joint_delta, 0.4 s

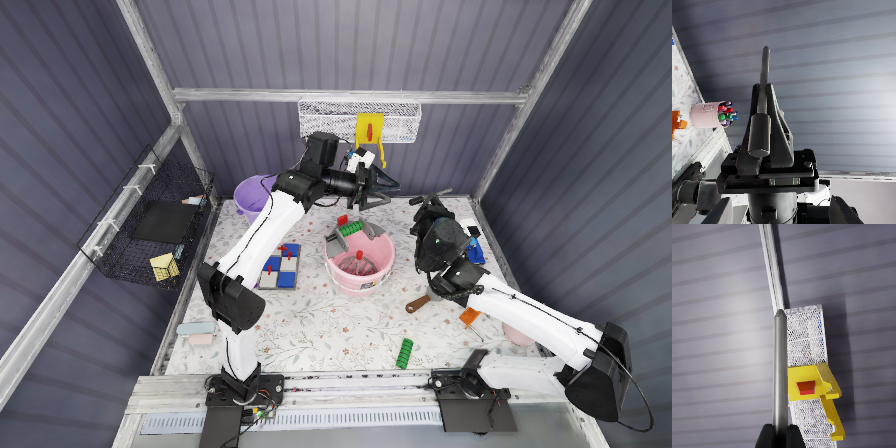R joints 43 68 55 19 57 95, 342 -181 398, 97 -25 6, 11 17 -98, 8. L joints -33 107 121 -37 58 -61, 325 -66 437, -4 -98 -21, -16 -20 97, 53. Camera -141 71 878, 64 -2 -76, -2 -100 1

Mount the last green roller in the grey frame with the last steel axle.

R509499502552505476492 L498507508502502500501
